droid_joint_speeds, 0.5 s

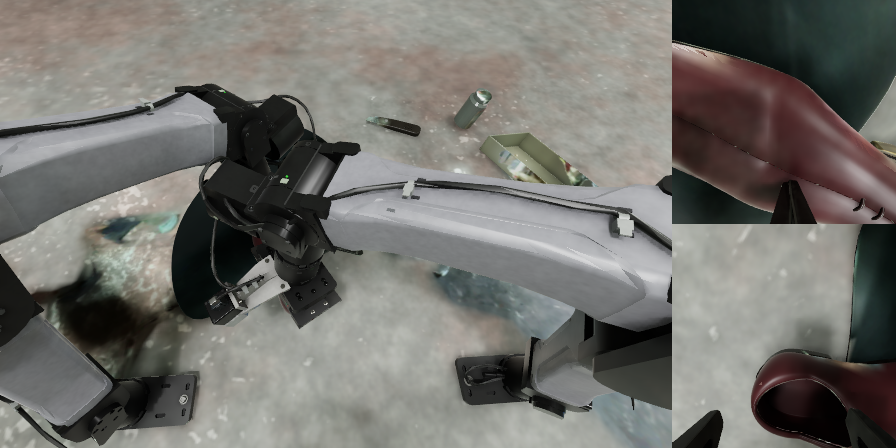R joints 63 112 96 -67 -13 -58, 142 53 109, -17 18 -97, 85 53 -4, 84. L joints -37 112 86 -64 8 4, 280 89 65, -9 -9 -99, -65 -75 13, 0. Camera 44 -1 542, 44 -4 -90, -6 -100 2

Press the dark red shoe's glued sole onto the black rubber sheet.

[0.00, 0.00, 0.04, 0.04, 0.00, 0.00, 0.09, 0.01, -0.07, 0.07, 0.06, 0.03, 0.00, 1.00]
